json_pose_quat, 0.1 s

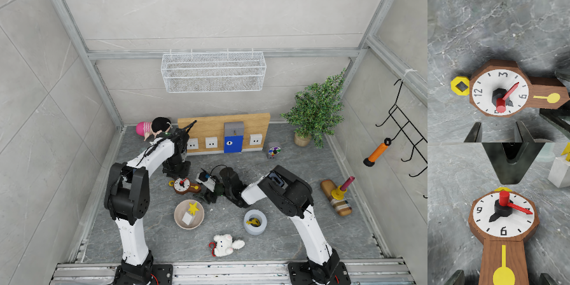R 330 127 14, 23 90 -38, 97 -25 0, 62. L 351 201 78, 1 0 -100, -17 -99 0, 32. Camera -132 49 879, 65 0 -76, -1 -100 -1
{"right": {"position": [0.330, 0.127, 0.014], "rotation": [0.341, -0.657, -0.507, -0.442], "gripper": 0.062}, "left": {"position": [0.351, 0.201, 0.078], "rotation": [0.002, 0.996, -0.084, 0.004], "gripper": 0.032}}

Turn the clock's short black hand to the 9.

{"right": {"position": [0.331, 0.127, 0.015], "rotation": [0.341, -0.655, -0.507, -0.445], "gripper": 0.052}, "left": {"gripper": 0.031}}
